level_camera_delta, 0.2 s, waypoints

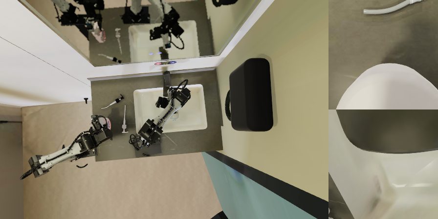R -13 1194 139, -46 89 1, 86 45 -25, 91. L -399 1185 14, -6 86 51, 99 -2 16, 51. Camera 1445, 0 100 10, 100 0 0

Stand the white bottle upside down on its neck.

R540520493497487493501 L493515492495499505489
